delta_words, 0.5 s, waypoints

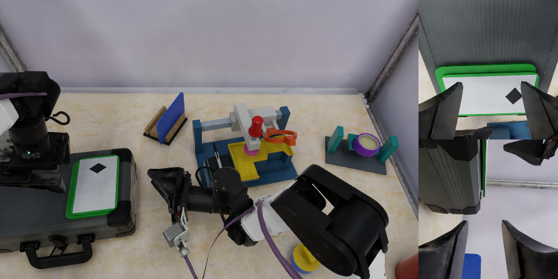R -119 604 339, -99 4 12, -4 -100 -2, 38. L -316 560 326, -25 97 -2, -14 -2 99, 69. Camera 719, 1 79 61, 100 -2 0

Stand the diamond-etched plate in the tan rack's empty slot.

R down 1 away 1 tipaway 0 close 1 L down 26 near 2 tipnear 1 tipright 1 open 1
